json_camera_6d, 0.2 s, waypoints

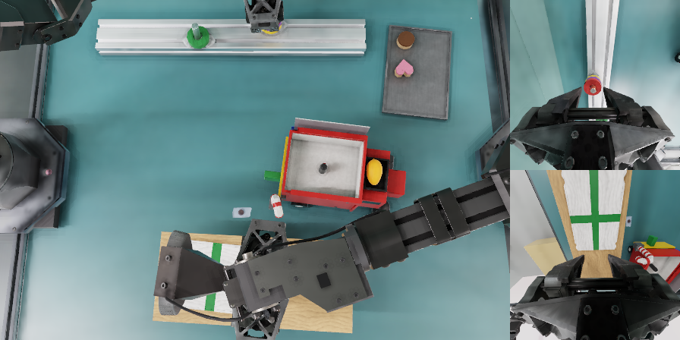R 11 158 644, 4 22 97, 12 -97 22, 53. L 25 -278 805, 15 22 96, 0 97 -23, 48. Camera 796, -4 -23 -97
{"right": {"position": [0.011, 0.158, 0.644], "rotation": [-0.992, -0.105, 0.069, 0.118, -0.969, 0.218], "gripper": 0.053}, "left": {"position": [0.025, -0.278, 0.805], "rotation": [0.989, -0.036, -0.143, 0.002, 0.974, -0.227], "gripper": 0.048}}

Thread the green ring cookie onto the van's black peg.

{"right": {"position": [0.011, 0.158, 0.644], "rotation": [-0.992, -0.105, 0.070, 0.118, -0.969, 0.217], "gripper": 0.053}, "left": {"position": [0.024, -0.284, 0.780], "rotation": [0.989, -0.035, -0.143, 0.002, 0.974, -0.227], "gripper": 0.047}}
